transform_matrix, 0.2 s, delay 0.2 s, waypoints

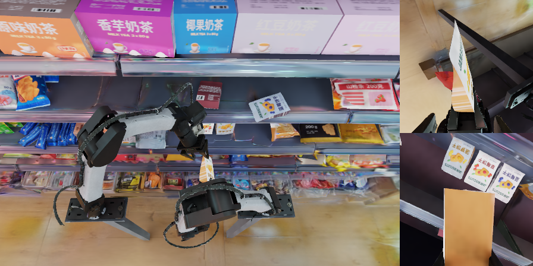R 106 -96 208, 95 -16 -28, 2 89 -45, 34. L 181 -71 284, -33 -43 -84, -13 -86 49, 58. Camera -181 -45 1111, 49 -3 -87, -2 -100 2
right matrix: -0.326 0.021 0.945 0.106 -0.417 0.894 -0.164 -0.096 -0.848 -0.448 -0.282 0.208; gripper: 0.034
left matrix: 0.935 -0.130 -0.331 0.181 -0.271 -0.863 -0.426 -0.071 -0.230 0.488 -0.842 0.284; gripper: 0.058

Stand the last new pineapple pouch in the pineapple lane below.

right matrix: -0.319 0.026 0.947 0.107 -0.447 0.878 -0.174 -0.100 -0.836 -0.479 -0.269 0.214; gripper: 0.024
left matrix: 0.926 -0.118 -0.357 0.178 -0.268 -0.874 -0.406 -0.068 -0.264 0.472 -0.841 0.281; gripper: 0.059
